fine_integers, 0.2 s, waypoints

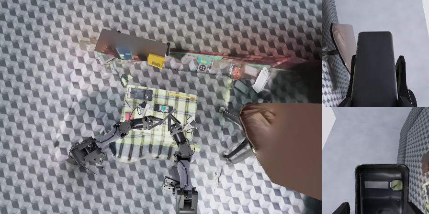R 405 -92 240, 72 69 7, 16 -7 -98, 63. L 363 -48 227, 46 -88 13, -16 6 99, 54. Camera 380 -46 1331, 5 2 -100, 35 -94 0
40484,-9206,24035,-14715,4894,-7769,6323,36333,-4814,22671,14371,2620,4852,5394

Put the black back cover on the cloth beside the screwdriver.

40480,-9206,23958,-14728,4899,-7755,5681,36286,-4841,22747,14378,2596,4821,5080
